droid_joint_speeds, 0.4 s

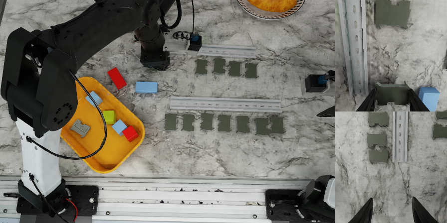R joints -22 87 60 -71 -23 -112, 228 -325 92, 2 39 -92, 100 -3 1, 53. L joints -31 126 102 -60 9 59, 367 50 42, 0 -18 -98, -100 1 0, 46. Camera 7 -6 712, 30 6 -95, 2 -100 -5

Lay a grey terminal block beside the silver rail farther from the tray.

[0.00, 0.00, 0.00, 0.00, 0.00, 0.00, 0.42, -0.01, 0.06, 0.00, 0.06, 0.00, 0.03, 0.61]
